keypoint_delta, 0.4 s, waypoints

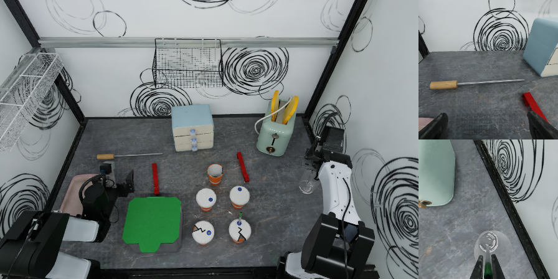R 393 715 484, 30 80 53, 92 -9 -38, 7. L -335 789 478, 3 21 98, 100 -1 -3, 90. Camera 895, 1 77 63, 100 -1 0

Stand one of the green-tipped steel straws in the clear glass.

R490517504520492503507491507 L500500500
